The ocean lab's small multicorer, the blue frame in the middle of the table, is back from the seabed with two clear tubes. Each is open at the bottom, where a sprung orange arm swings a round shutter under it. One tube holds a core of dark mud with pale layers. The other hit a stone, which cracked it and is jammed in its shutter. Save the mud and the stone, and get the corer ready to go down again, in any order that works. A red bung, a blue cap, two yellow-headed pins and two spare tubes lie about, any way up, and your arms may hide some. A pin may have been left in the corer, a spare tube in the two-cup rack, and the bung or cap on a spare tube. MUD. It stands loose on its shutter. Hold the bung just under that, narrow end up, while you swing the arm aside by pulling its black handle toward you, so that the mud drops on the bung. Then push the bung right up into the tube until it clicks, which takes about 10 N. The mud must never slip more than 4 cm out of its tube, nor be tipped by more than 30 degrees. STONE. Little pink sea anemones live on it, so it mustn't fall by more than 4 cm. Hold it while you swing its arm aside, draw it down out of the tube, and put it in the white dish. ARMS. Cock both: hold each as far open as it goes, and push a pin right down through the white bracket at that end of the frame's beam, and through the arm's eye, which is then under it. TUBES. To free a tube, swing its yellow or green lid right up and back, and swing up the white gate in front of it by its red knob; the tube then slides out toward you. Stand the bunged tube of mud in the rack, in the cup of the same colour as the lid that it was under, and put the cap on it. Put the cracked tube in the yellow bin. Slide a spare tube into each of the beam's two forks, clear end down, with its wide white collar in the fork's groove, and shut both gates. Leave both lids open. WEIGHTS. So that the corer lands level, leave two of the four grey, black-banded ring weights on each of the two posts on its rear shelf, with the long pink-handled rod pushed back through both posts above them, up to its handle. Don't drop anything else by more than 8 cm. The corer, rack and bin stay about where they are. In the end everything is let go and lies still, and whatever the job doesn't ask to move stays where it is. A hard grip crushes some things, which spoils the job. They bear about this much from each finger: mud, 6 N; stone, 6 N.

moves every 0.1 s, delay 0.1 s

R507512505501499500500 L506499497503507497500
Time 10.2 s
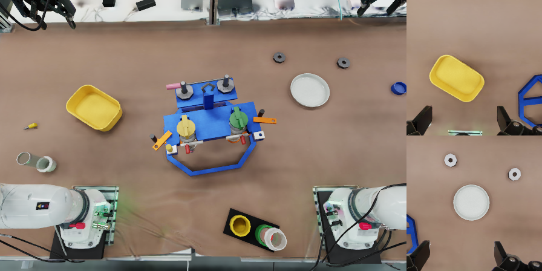C571 R630628384497600497600503506084e641567269 L390633386500599486600501501084e382568278

R514524510 L512499494507513494500
R521535515502498500500 L518498491509517492500
R526541517503497500500 L522497484510518491500
R524535515503497500500 L520496481509515492500
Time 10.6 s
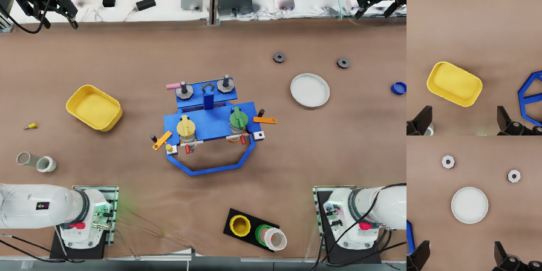C571 R634635388497600498600503507084e642567270 L393633387503600491599495487084e382567275

R523534514503497500500 L521496480509514492460
R523533514503496500500 L522497480508514492460
R523534515503496500500 L522499481508515492460
R525537515503496500500 L524500481508515493473
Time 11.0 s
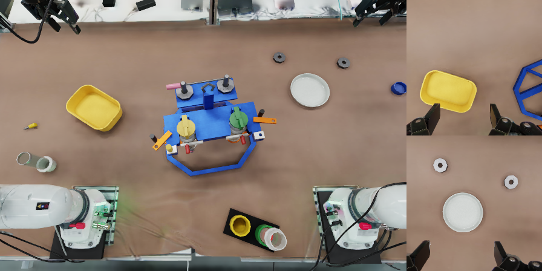C571 R640646392497600501600503509084e642568273 L399632383510599497595490472052e382565267

R525538516503496500500 L525500481509515493488
R525539517503496500500 L526499481509515492500
R518527512502497500500 L519498483507511494500
R518527512502497500500 L519498482506511494500
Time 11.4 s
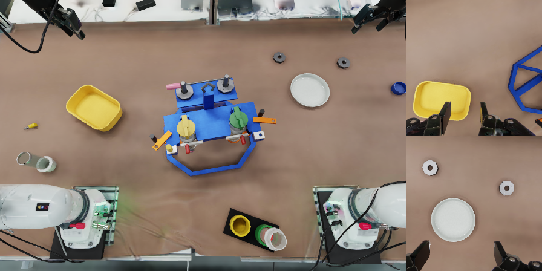C571 R647658397498600503599502512084e643569277 L405633380515599502589487457040e382565260

R518528514503497501500 L521498482507512493500
R521533516504497501500 L526499482508513492500
R517526512503497501500 L520499484507510494500
R517528512502497502500 L521499482507510494500
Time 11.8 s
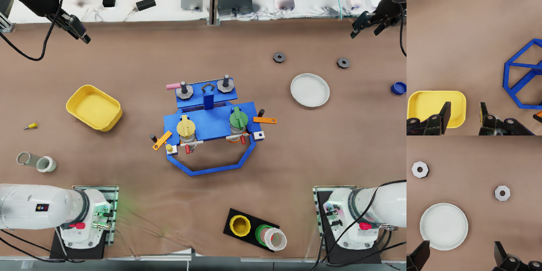C571 R653667400499600505599500514084e644571281 L410633377521598505583485447040e381564255

R517529514503497502500 L523498481507512494500
R519533517503497502500 L527498480508514493500
R515526513503498502500 L521498483506510494500
R515529514503498503500 L523498482507510493500
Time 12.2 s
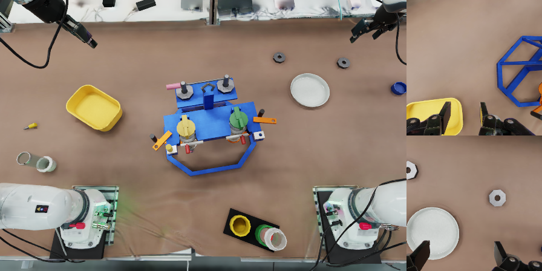C571 R659676404499600507599499516084e645573286 L417634373526596507575484436040e381565251

R516530515503497503500 L525498480507511493500
R519534517503497503500 L529498478508513492500
R515526513503498502500 L522498481507510494500
R516528515503498502500 L524498480507511494500
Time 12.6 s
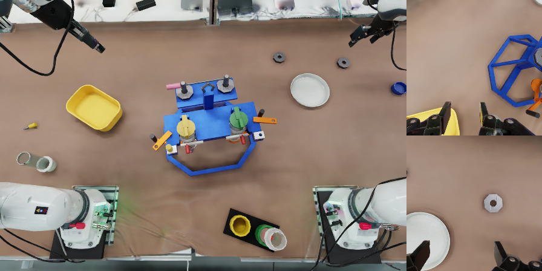C571 R664686407499600509598500518084e646576291 L424634369532594508567484427040e380565246

R516529517503497502500 L526498479508512493500
R518531519503497502500 L531498477508513492500
R522535522504497502500 L536499474509515491500
R523537524504497502500 L539499471510516491500
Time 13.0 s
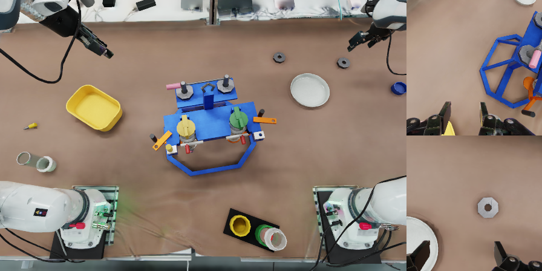C571 R669695410498599511598499520084e648580297 L432635364538592509556485418040e379565242

R520532523503497502500 L535498473509514492500
R518529522503498502500 L535499472509514492500
R515526522503498503500 L537498471510515492500
R512521520503498503500 L534498474509513492500
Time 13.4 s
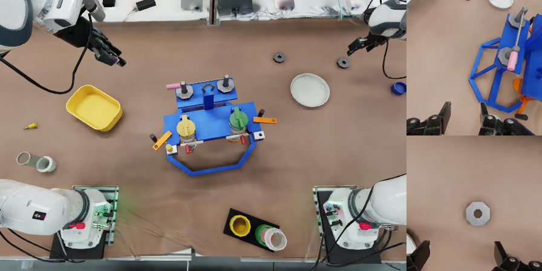C571 R676706414498599513598499521084e650585304 L443635357546588509541488410040e377566238

R511521519503498503500 L536499473509513492500
R511522519503498502500 L538499472509514492500
R507516517503498502500 L529498477508510494500
R504516515503498502500 L528498478508510494500
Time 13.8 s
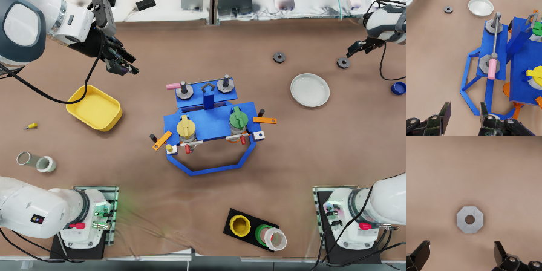C571 R680713417498599515597499523084e653590308 L454637350553585508527493404040e375567235

R502516514503498502500 L527497478507509494500
R500511512502499502500 L521496482506507495500
R499512511502499503500 L520498483506506495500
R499512511502499503500 L519498485505506495500
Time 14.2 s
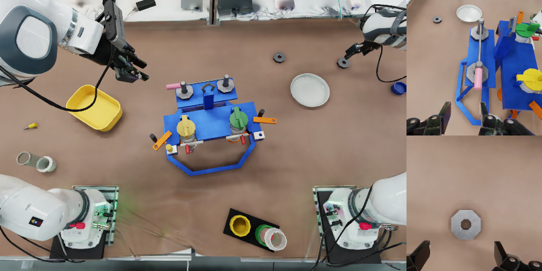C571 R681717419498599515597498523084e653593311 L460637347555583508520496402040e374567234

R499510510502499503500 L517498486505505496500
R499507509 L515501488504503496500
R499503508 L513502491503502497500
R499499508 L511503492503502497500
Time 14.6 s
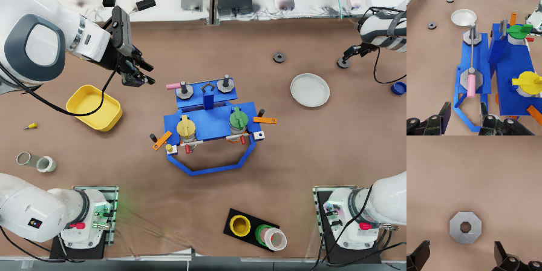C571 R681720419498599515597499523084e654595312 L465638344557582508515498401040e373567234

R499498508 L508501494502501497500
R499498507 L508501496502501497500
R499498507 L508502497502500497500
R499498507 L509504498
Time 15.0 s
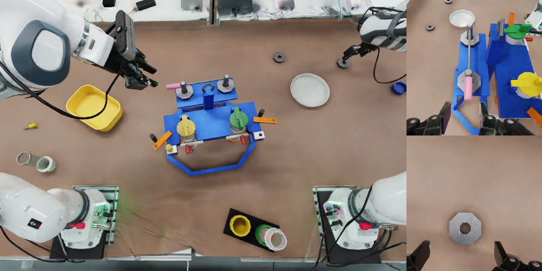C571 R681720420498599515597499523084e654595312 L466640344558581508515499401040e373567234

R499498507 L510505498
R499499506 L509504499
R499499506 L507502499
R499499506 L506500500
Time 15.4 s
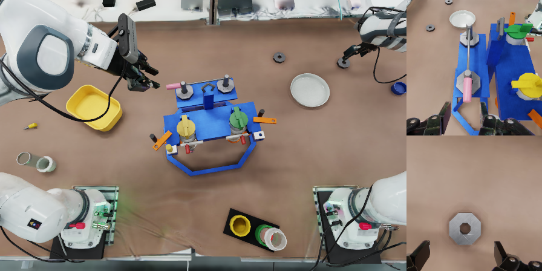C571 R681720420498599515597499523084e654595312 L467641343558581509515500401040e373567234

R499499506 L506499500
R498499506 L506499500
R498499506 L506499500
R499499505 L506499500
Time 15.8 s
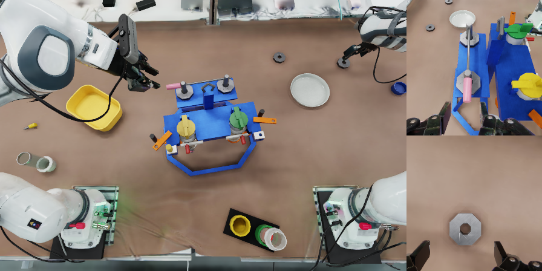C571 R680720420497599516597499524084e654595312 L467641343559581509515500401040e373567234

R499500505 L505500500
R499500504 L503500500
R499500504
R500500504
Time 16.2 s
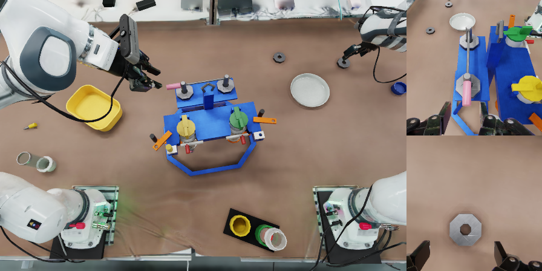C571 R680720420497599516597499524085e654595312 L468641343560580509515500401040e373567235

R500499504
R500499504
R499499505
R499499504
R499500504
R499500504
R499510505 L506509501
R499520507 L512517503
R499519507 L512518502
R499522508 L514521503
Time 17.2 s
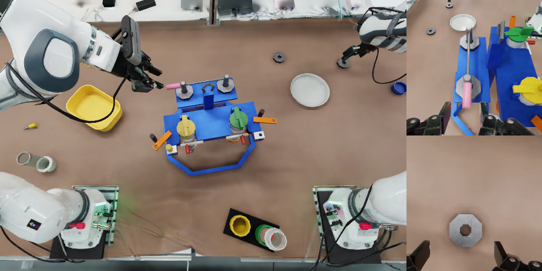C571 R680723420497599516597500524085e654596314 L471644344560579510515501401040e374567236

R500520509 L514519503
R500518509 L513518503
R500514508 L511514503
R499512508 L509512502
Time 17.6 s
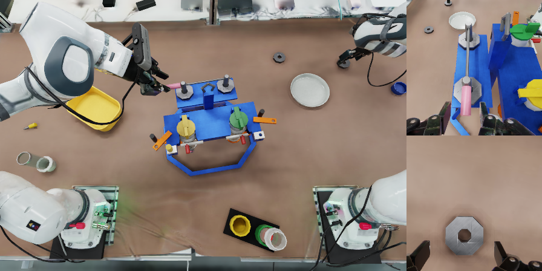C571 R680729421497599515597500524085e655600316 L474649344560580509515500401040e376566240

R499509507 L508509502
R499508507 L507508502
R499506507 L506506502
R499506507 L506506502
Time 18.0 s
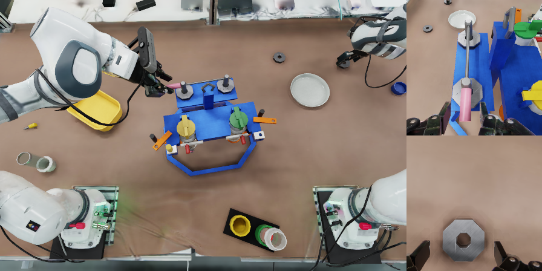C571 R680732421497599515597500524085e655602318 L476652345560580509515500401040e378565243

R499507507 L507506501
R499507507 L507506501
R500505506 L506504501
R500503506 L504502501
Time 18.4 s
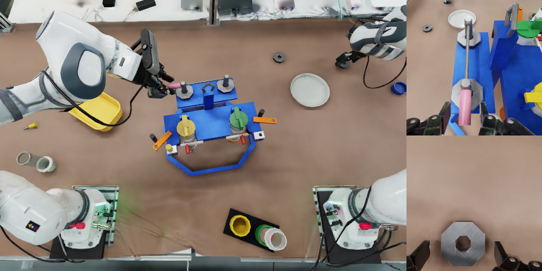C571 R680734422497599515597500524085e655603318 L477654345560580509515500401040e378565244

R500501505 L503500501499500500460
R500499505 L502499501500500500460
R499499505 L502499501500500500461
R499499505 L502499501500500500477
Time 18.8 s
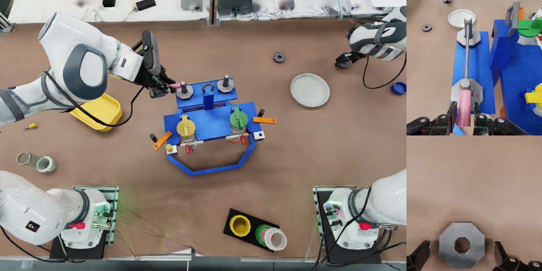C571 R680735422497599516597500524085e655604319 L477654345559580510515501401016e379565244

R499499504 L502499500499501500484
R499499504 L502499500499501500484
R500500503 L502499500499501500484
R500500503 L502499500
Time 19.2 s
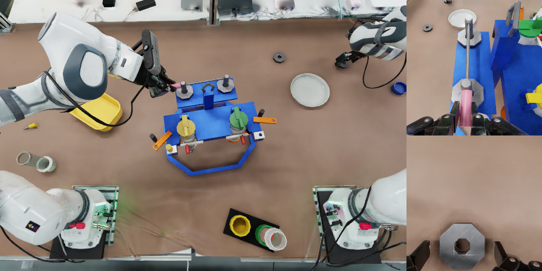C571 R680735422496599516597500524085e656604319 L477654345559580510515501401016e379565244

R499500503 L502499500
R499500503 L502499500
R499500503 L502499500
R500500503 L502499500
R500500503 L502499500
R500500502 L502499500
L502499500
L502499500
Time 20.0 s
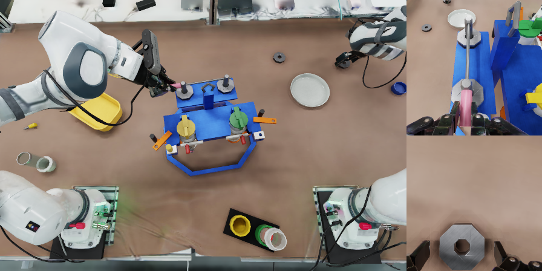C571 R680734423496599516597500524085e656604319 L477654345560580508514500401016e379565245

L502499500
L502499500
L502499500
L502499500
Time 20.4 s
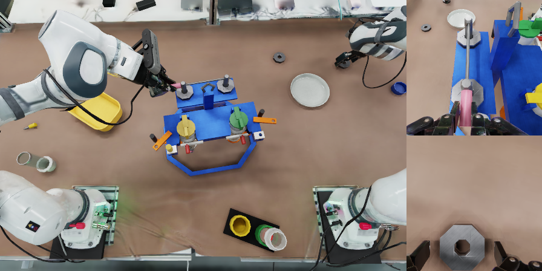C571 R680734423496599517597500524085e656604319 L477654345560580508514500401016e379565245

L502499500
L502499500
L502499500
L502499500
L502499500
L502499500
L502499500
L502499500
L502499500
L502499500
L502499500
L502499500
L502499500
L502499500
R500500500500500499460 L492499498
R500500500500500499460 L482499497
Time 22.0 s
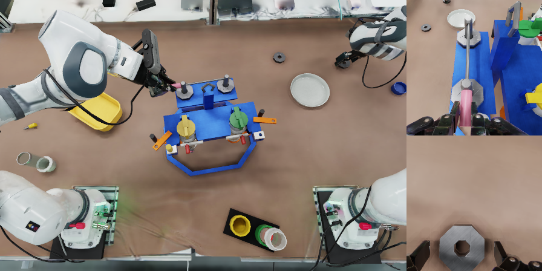C571 R680735423495598517597500524084e656604319 L477654345560580508514499401016e379565245

R500500500500500499460 L467499494
R500500500500500500460 L453499491
R500500500500500500460 L449499490
R500500500500500500460 L441500488502498501490
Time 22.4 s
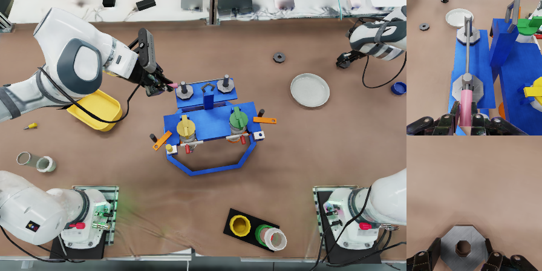C571 R680734423495598517597500524059e656604319 L473654345560579505513497401016e377565243

R500500500500500500460 L435500487504498501490
L437500487504498502490
L435500486504498502490
L435500485503498502490
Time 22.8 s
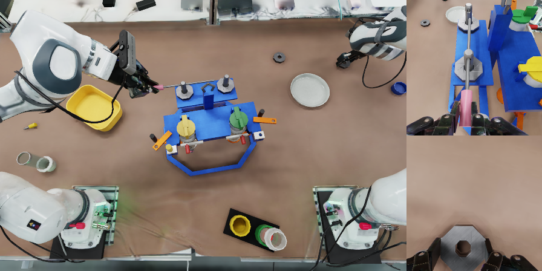C571 R680734423495598517597500524059e656604319 L460654344561579506513497401016e373567237

L441500485503498502490
L440501484503498502490
L440501483503498502490
L449502484503498502490
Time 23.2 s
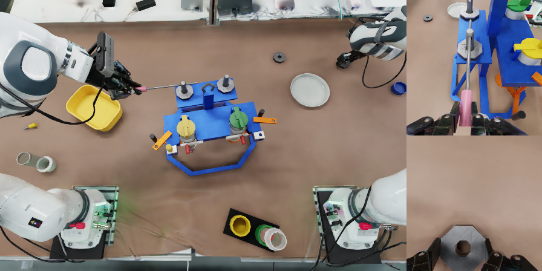C571 R680734423495598517597500524059e656604319 L446653342561579506513498401016e369569230

L450502484502498502490
L451503483502498502490
L460503485502498502490
R500491500 L462504485503498502490
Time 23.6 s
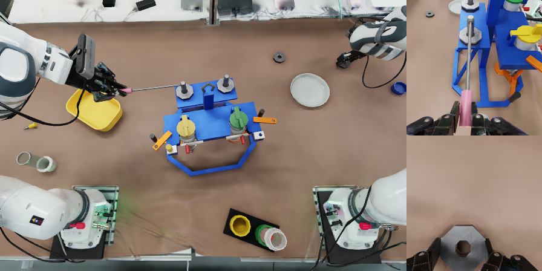C571 R680734423495598517597500524059e656604319 L435653341561579506513497401016e367571225

R500484500 L466504485503498502490
R500482500 L471505485502499503490
R500477499 L472505485502499502490
R499475497 L474505486502499502490
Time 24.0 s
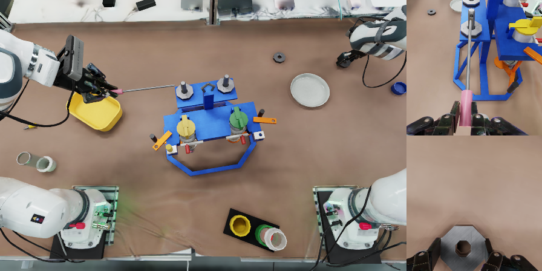C571 R680733424496598518597500524059e656604319 L429653340561579506513498401016e366572222

R499474495 L474505487502499502490
R499475494 L476505487502498502490
R499476493 L480505487502498502490
R500477492 L484505487502499502490
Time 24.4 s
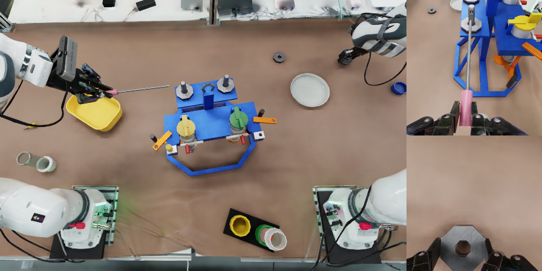C571 R680730425495598518597500524059e656603318 L426653340561579507514498401016e366573221

R500477492 L487505487502499502490
R500478492 L487505488502499502490
R500481491 L487505488502499503490
R501484491 L487505488502499503490
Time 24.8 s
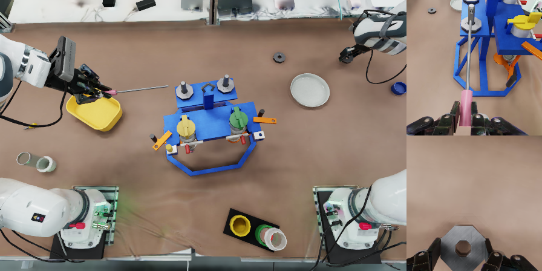C571 R680727426495598518597500524059e655601317 L425653340561579506513498401016e366573220

R501486490 L488505488502499502490
R501487490 L488505489502498502490
R501487490 L488505489502498502490e500511479
R501487490 L488505489502498502490
R501487490 L488505489502498502490
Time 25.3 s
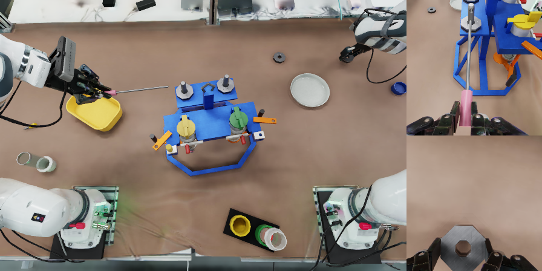C571 R680726425495598518597501524059e655600316 L425653340561579506513498401016e366573220

R501488491 L489505488503499502490
R500492492 L490504488503499502490
R500496494 L491503489503499502490
R500500496 L492502491502499502490
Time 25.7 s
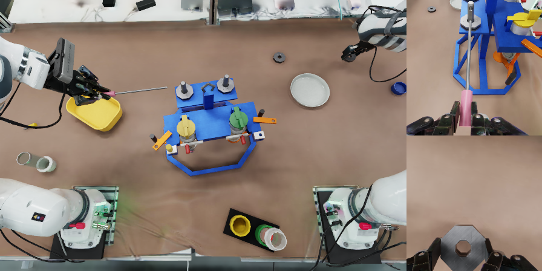C571 R680723424494598517597501524059e655599315 L424653339561579507514498401016e366574219

R500502497 L493502492502499502490
R500502498 L493502493502499502490
R500502499 L493502493502499502490
L493502493502499502490
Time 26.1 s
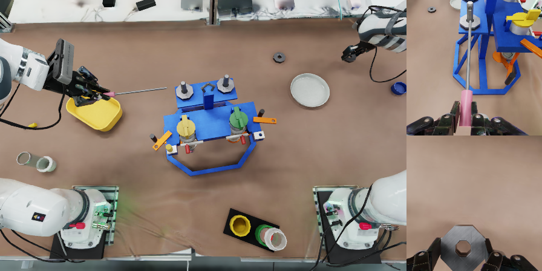C571 R680723423494598517597501524059e655598315 L424653338561579507514498401016e366574218

L493502493502499502490
L493502493502499502490
L494501494502499502490
L496500495
L498500498
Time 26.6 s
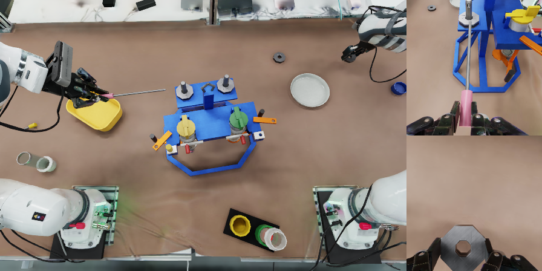C571 R680723423494598517597501524059e655598315 L423654337560579508514500401016e366575216

hold
hold
hold
hold
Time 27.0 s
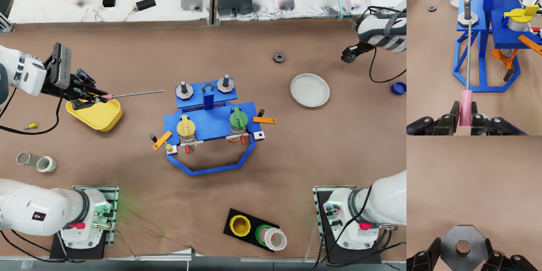C571 R680723423495598517597501524059e655598315 L422654336560579508514500401016e366576215

hold
hold
hold
hold
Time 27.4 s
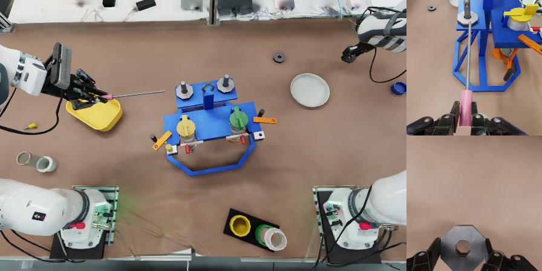C571 R680723423495599517597501524059e655598315 L422654336560580508514500401016e366576215

hold
hold
hold
hold
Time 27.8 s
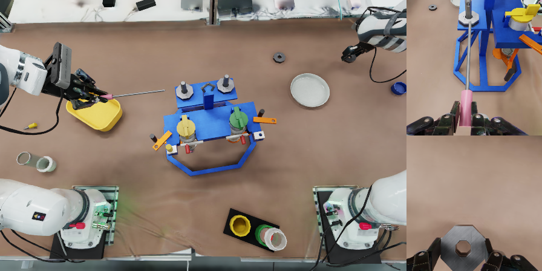C571 R680723423495598517597500524059e655598315 L422654337560580509515500401016e366576215

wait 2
R489490501499499501490
R478480502497497503490
R464468504496496505490
R455459505495494507490
R448452506495494508490
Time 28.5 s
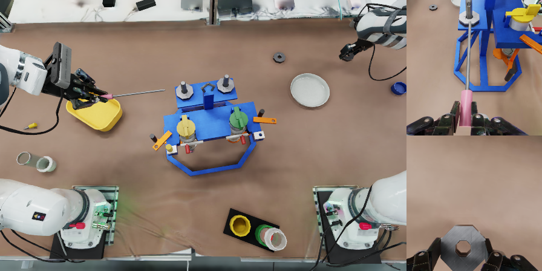C571 R672718424492599514596504527059e653596314 L422654337560580509515500401016e366576215

R445450505496493508490
R442450505496493508490
R439452504497493507490
R436453504497493507490
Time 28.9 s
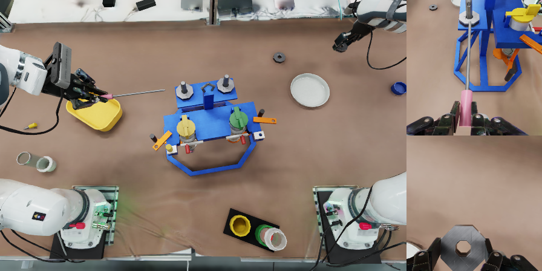C571 R656704426486598510594510534059e649592310 L422654337560580509515500401016e366576215

R435454503498493507490
R434455502498493506490
R434455502499493506490
R433456501499493506490
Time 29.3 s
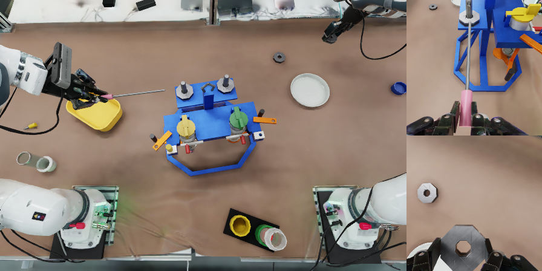C571 R637691427481598508591514540059e645589308 L422654337559580509515500401016e366576215

R432457500500493505490
R439462499500494505490
R446466498500494504490
R453470497500495503490
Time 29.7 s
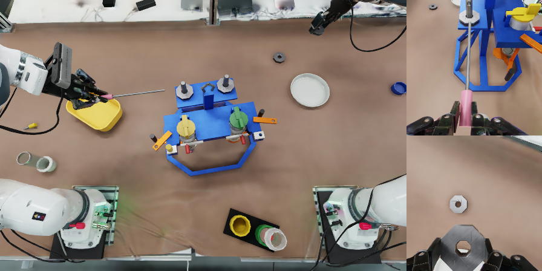C571 R618680427478597508587516546059e641587306 L422654337559580509515500401016e366576215

R468478498499496503490
R468479498499496502490
R466478498500495502490
R460475497500495502490
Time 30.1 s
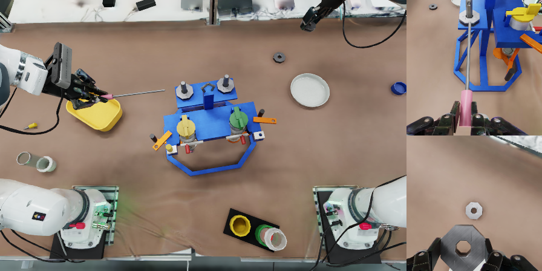C571 R608675426476597508586517549059e638586305 L422654337559580509515500401016e366576215

R467478497500496502490
R465477496500495501490
R464477496500495501490
R459475495500494501490
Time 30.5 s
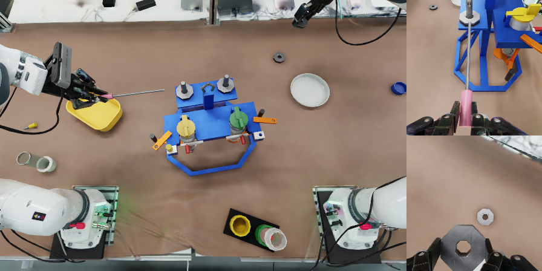C571 R597670426476597508583517553059e635586304 L422654337559580509515500401016e366576215

R467479496500496501490
R466479495500495501490
R465479494501495500490
R460477493501494500490
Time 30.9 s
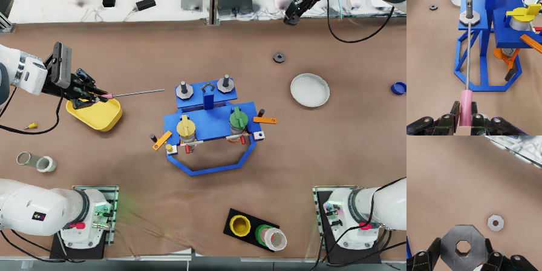C571 R587665424475597509581516556059e632585303 L422654337559580509515500401016e366576215

R468480494500495500490
R466479493500495500490
R465479492500495500490
R460477492501494500490
